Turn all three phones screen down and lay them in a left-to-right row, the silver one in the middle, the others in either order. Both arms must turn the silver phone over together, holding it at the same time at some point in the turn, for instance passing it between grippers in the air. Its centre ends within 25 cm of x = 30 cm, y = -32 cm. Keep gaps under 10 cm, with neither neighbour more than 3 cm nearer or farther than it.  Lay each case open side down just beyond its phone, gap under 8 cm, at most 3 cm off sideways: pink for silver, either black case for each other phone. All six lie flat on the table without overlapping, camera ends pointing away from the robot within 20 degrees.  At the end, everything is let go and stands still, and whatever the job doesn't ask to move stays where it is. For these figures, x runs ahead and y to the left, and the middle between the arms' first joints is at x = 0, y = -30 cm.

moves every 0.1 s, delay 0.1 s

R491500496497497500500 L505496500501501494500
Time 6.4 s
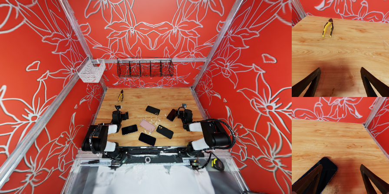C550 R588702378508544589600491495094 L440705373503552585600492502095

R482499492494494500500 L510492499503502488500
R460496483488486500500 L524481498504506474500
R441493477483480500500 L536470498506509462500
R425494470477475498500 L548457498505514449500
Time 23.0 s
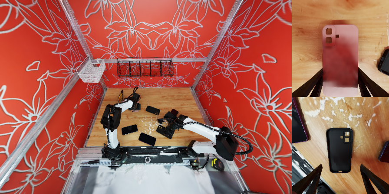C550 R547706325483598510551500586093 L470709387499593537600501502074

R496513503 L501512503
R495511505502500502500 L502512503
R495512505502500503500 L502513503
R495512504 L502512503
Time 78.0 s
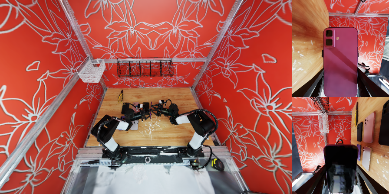C550 R511673365404501529501600498071 L512674355595501531500400502071

R501501500500500500524 L500501502500499500488
R501501500500500500524 L500501502500499500488
R509501499500500500518 L492501501500498501490
R517502498 L484499500500498502490
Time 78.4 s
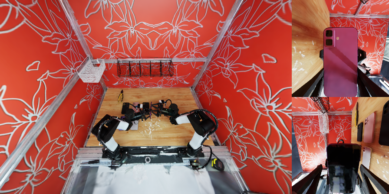C550 R511673365404501529500600498093 L512676355595502532501400503071

R533504495505506492500 L479506496496494512490
R548509493510512485500 L477514492492489522490
R558515490515517472500 L482524487490488535490
R560525492516521462500 L485537486488487546490
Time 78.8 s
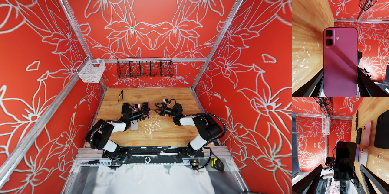C550 R523667364408503539508599512093 L506674355590515541513401507071

R561539494513521451500 L488550487487490556490
R562552493509520444500 L484554488489492562490
R564563493502515437500 L477554486492496565490
R565560492499511434500 L473552485495500567490
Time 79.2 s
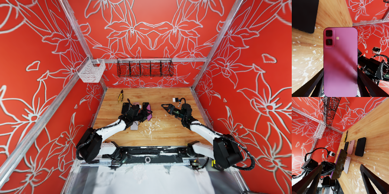C550 R540667363426526562551581527093 L508683352568559544558420517071

R566553490495503432500 L469551484498505567490
R567550485492498432500 L467546484500509567490
R563548481487492437500 L466545486501512561490
R558546478484489442500 L467544489502512555490
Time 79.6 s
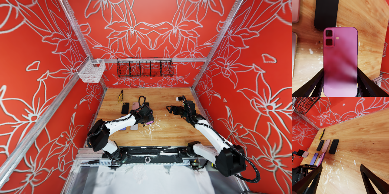C550 R558672365456558569589536527093 L507696347527588538594468509071

R545542478482489455500 L469539493501508539490
R535536479483490465500 L472531496501504525490
R523529482486493478500 L478515500501502514490
R514523485488495487500 L482506500502501509490
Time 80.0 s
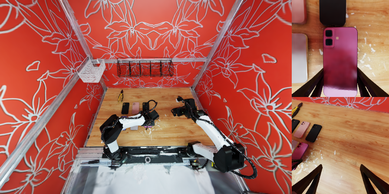C550 R568679362477576560594503533093 L503707346505592538600494501071

R509518488490497493500 L483505499500500507490
R506516490491499496500 L483506497499499507490
R504514491492500498500 L482506496499499507490
R503514492492500499500 L483506495499500507490
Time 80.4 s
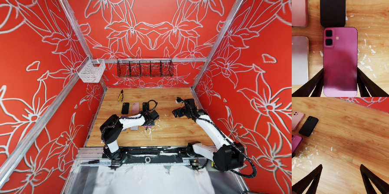C550 R570680361479579558594499535093 L503707347505592540600495501071

R503512493493500499500 L484505495499500507490
R502508495496500500500 L489502497499500505490
R500503497 L493500498499499503490
L496499499
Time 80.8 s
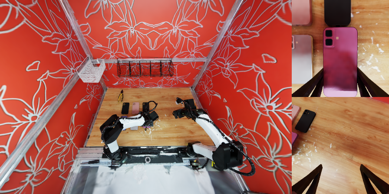C550 R571683359481582553594499535093 L500708346500592539600500501071

L498499499
hold
hold
L501498501
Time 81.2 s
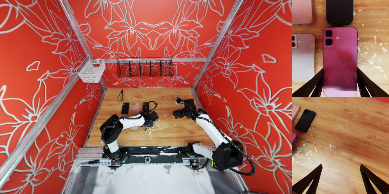C550 R571683359481582553594499535093 L499708345498592538600502501071

L501498501
L501498501
L501498501
L502498501
L502498501
L502499501
L502498501
